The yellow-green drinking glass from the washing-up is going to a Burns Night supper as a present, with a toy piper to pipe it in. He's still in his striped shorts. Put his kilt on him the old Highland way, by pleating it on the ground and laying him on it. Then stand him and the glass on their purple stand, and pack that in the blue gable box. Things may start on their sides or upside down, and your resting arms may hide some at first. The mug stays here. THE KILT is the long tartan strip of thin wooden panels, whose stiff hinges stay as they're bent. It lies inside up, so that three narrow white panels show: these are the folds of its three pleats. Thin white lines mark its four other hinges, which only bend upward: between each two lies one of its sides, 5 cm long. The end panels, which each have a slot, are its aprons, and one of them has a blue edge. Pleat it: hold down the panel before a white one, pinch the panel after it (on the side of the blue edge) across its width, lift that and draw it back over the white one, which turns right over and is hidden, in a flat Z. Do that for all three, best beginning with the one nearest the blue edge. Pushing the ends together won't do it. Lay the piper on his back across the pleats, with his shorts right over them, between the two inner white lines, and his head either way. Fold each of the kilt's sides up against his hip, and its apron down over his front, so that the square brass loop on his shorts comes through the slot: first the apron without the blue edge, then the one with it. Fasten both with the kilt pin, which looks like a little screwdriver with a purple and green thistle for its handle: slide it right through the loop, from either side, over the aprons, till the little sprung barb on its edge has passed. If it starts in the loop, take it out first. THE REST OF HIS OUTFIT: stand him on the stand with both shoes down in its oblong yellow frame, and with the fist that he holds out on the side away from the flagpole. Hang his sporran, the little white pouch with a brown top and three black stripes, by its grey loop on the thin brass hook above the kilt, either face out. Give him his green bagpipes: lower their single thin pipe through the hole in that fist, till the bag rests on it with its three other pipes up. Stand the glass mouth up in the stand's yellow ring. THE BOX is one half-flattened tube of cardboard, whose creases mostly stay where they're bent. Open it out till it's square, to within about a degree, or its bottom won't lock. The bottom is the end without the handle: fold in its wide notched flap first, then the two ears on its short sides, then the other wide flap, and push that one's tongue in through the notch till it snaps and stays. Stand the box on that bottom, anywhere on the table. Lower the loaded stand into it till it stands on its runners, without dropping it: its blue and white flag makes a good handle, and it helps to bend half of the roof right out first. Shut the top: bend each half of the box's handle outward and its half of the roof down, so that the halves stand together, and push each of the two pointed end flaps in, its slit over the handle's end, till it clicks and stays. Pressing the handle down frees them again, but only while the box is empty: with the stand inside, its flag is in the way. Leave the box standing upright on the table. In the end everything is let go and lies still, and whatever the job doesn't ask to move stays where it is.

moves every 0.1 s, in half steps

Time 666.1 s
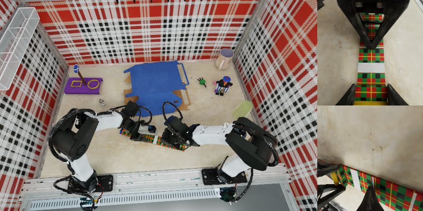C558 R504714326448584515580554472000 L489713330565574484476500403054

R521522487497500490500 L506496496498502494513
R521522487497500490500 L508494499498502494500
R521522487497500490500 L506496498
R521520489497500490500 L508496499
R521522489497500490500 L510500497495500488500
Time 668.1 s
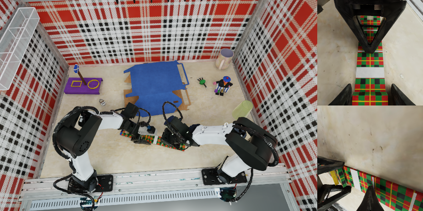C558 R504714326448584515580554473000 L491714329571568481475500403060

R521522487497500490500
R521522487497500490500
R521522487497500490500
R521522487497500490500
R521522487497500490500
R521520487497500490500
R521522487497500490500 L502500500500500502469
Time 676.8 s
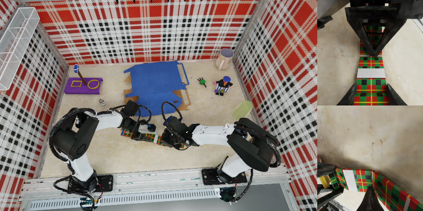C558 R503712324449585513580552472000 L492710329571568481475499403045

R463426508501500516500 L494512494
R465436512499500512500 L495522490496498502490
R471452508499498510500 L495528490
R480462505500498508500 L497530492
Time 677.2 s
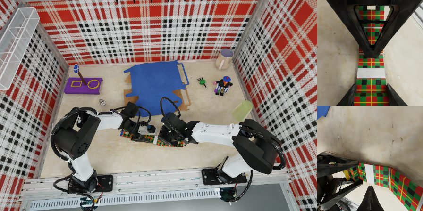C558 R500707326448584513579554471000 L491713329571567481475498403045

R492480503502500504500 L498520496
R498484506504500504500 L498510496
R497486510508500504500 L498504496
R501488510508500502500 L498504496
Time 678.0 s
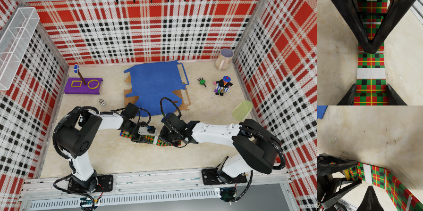C558 R502708326450586514580552471000 L491714329572567481476498403045

R498488506506498504500 L500498504
R496486506506498504500 L500498504
R494486506506498504500 L500498504
R496486506506498504500 L500498504
R496486506506498504500 L500498504
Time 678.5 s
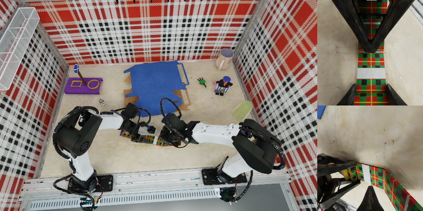C558 R502708326451586514581551471000 L491714329572567481475498403045

R496486506506498506500 L500498504
R496486506506498506500 L500498504
R496486506506498506500
R494484506506498506500
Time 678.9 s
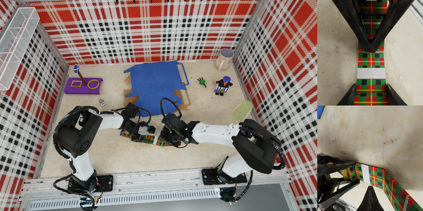C558 R502709326451586514581551471000 L491714329571567480475498403045

R492484505506498506500
R492484505506498506500
R492484505506498506500
R492484505506498506500
R492484505506498506500
R494484506506498506500
R492496505508498506500
R492510503510496507500
R492520501508500506500
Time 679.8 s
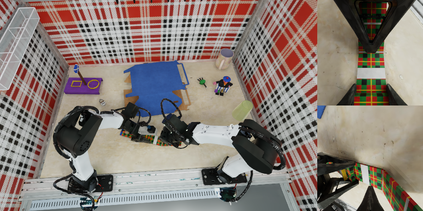C558 R503710326449585516580553473000 L491714329571567480475498403045

R492524501504502504500
R490524503
R490522505
R502522498498504500500
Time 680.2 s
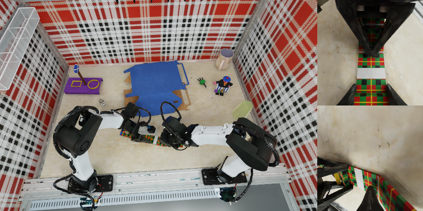C558 R502714326449585516580553474000 L491714329571567480475498403045

R510524493496504496500
R515522489495504492500
R515522491495504492500
R519526487493504490500
R521530485491504487500
R525534484491504487500
R525534484491504487500
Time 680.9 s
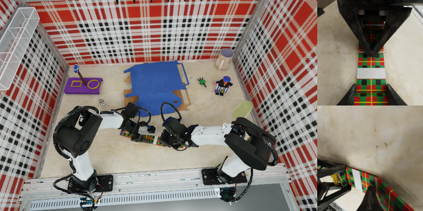C558 R503714326449585516580553473000 L491714329571567480475499403045

R525534484491504487500
R519528487493502490500
R515522491495500492500
R515522491495500492500
R515522491493500492500
R515522491493500492500
R515522491495500492500
R513522489495500492500
R513522489493500492500
R515522491493500492500
R515522491495500492500
R513522489495500492500
R513522489495500492500
R515522491493500492500
R515522491495500492500
R515522491493500492500
R513522489493500492500
R495486492496498502500
R476450493497496510500
R472448504500500508500
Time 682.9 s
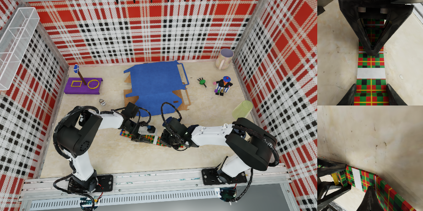C558 R502713325449584516580554473000 L491714329571567480475498403045

R467448516504502504500
R473466514
R486482507
R498506502498504500500
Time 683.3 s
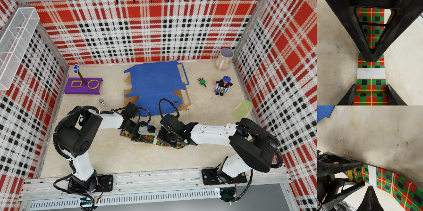C558 R499709327447583518579556475000 L491714329571567480475498403045

R498518502500504502500
R496526502
R498532502
R502528498498504498500
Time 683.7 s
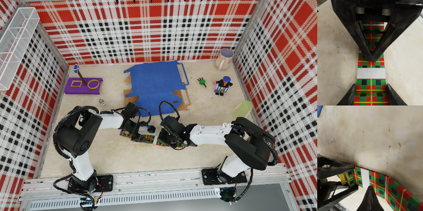C558 R500713326448584517580554474000 L491714329571567480475498403045

R504522496496502498500
R508518495496502496500
R510518493494502494500
R511518491494502494500
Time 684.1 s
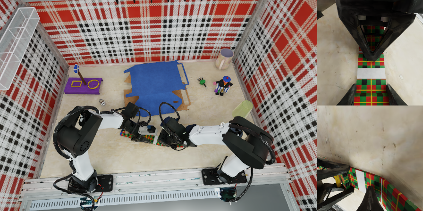C558 R501714326449584517580554474000 L491714329571567480475498403045

R515524489493502492500
R519528487493502490500
R519528487493502490500
R519528487493504490500
R519526487493504490500
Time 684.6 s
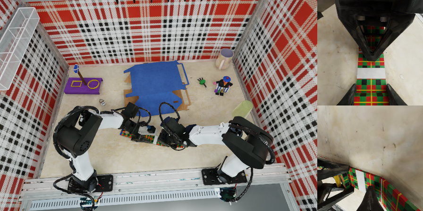C558 R501714326449584517580554474000 L491714329571567481475499403045

R517524489493502492500
R513522491493500492500
R513522491493500492500
R513522491493500492500
R513522491493500492500
R513522491493500492500
R513522491493500492500
R513522489493500492500
R511522489493500492500
R511522489493500492500
R513522491493500492500
R513522491493500492500
R513522491493500492500
R513522489493500492500
R513522489493500492500
R513522489493500492500 L500482498
R513522489493500492500 L500466498
R513522489493500492500 L500468498
R513522489493500492500 L502478498
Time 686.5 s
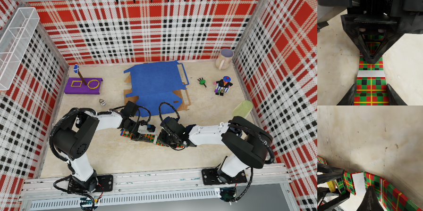C558 R500714326448584517580554474000 L491711329572567481475499403045

R515522489493500490500 L512480495
R517522487493500490500 L522470493
R519522487493500490500 L530458494
R519522487493500490500 L537452490
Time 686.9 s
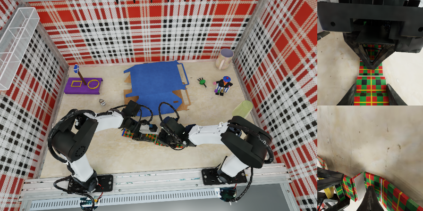C558 R500714327448584517580555474000 L493709329570569482475499403045

R519522487493500490500 L528460494
R521522487493500490500 L522464495498500494490
R521524487493502490500 L518466497497500492490
R521524487493500490500 L518466497497500490490
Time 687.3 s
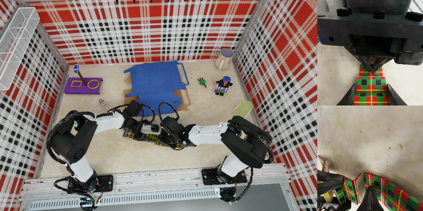C558 R499714326448584517579555474000 L494708328568571483476499403045

R521524487493500490500 L516472497497502490490
R523524487493502490500 L514478499499502488490
R521524485493500490500 L510484499499502488490
R521524485493500490500 L508488500499502488490
R521524485493500490500 L508494499499504488490
R521524485493500490500 L506496498499504488490
R521524485493500488500 L506496498499504488490
R521524485493500490500 L506494498499504488490
R521524487493500490500 L506494498499504488490
R523524487493502490500 L508494499499504488490
R521524485493500490500 L508494499499504488490
R521524485493500490500 L508494499497504488490
R521524485493500490500 L508494499499504488490
R521524485493500488500 L508494499499504488490
R521524485493500488500 L508494499497504488490
R523524487493502490500 L506494498497502488490
R523524487493502490500 L508494499497504488490
R523524487493502488500 L508494499499504488490
R523524485493500488500 L508494499499504488490
R523524487493502490500 L508494499499504488490
R523524487493502490500 L508494499497504488490
R523524487494500496500 L508494499497504488490
R523524485496500504500 L508494499497502490490
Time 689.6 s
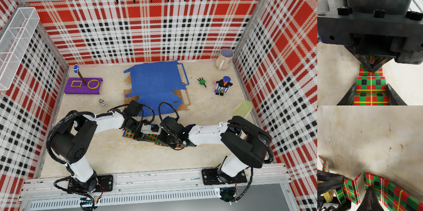C558 R499714327446582517578557474000 L494708328568571483476499403045

R521524485497500510500 L512498497497502488490
R523522483499500512500 L518500495497502486490
R523522485499500512500 L522502493497502484490
R523522485497500510500 L526504494495504484490
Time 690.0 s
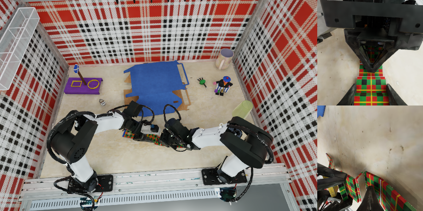C558 R499714327438576519572565477000 L494709328569570483477499403045

R523520485496500506500 L524504494495504484490
R521522483494500500500 L524508494497504486490
R521522483492500496500 L524512494497502486490
R519522483492500494500 L522514493499502488490
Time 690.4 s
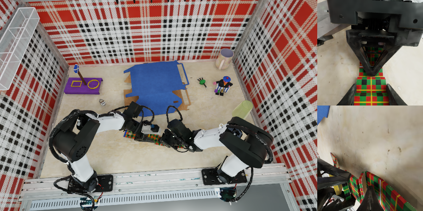C558 R500714327434573521569569477000 L496709328573566482477499403045

R519522483491502491500 L518512495499502492490
R519522485491502491500 L514510497498502494490
R519522485491502491500 L512508497
R519522485491500491500 L512508497
